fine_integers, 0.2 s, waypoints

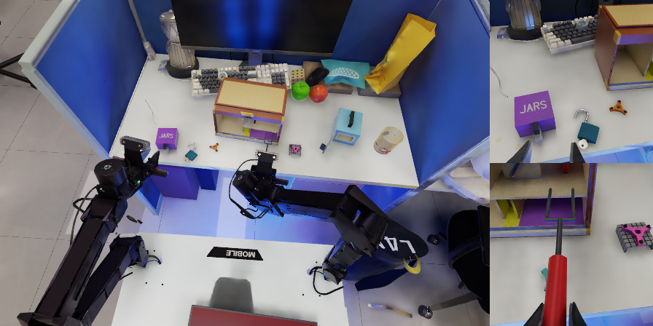R 321 -78 98, 88 -11 -46, -14 -99 -3, 14. L 288 274 200, 92 -20 -34, -21 -98 1, 28. Camera -118 -21 908, 48 1 -88, 6 -100 2
32054,-7766,9787,26370,-2034,16103,1388,28799,27424,20040,24596,-2521,17242,2750

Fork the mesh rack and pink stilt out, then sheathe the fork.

34629,-8234,9867,26793,-792,16029,0,28752,27399,19949,24629,-2498,17210,2819
